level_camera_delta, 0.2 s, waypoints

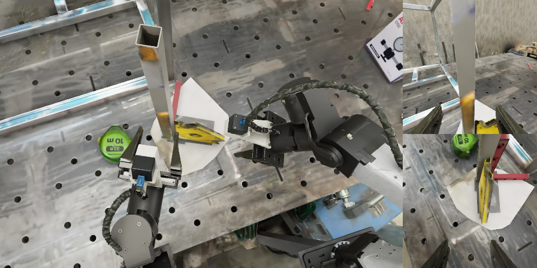R 124 617 158, -62 78 9, 14 0 99, 50. L -47 532 147, 14 -2 99, 99 0 -14, 64. Camera 743, 6 96 28, 100 -6 0

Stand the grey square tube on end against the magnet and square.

R500500500500500500501 L498502489499500500501
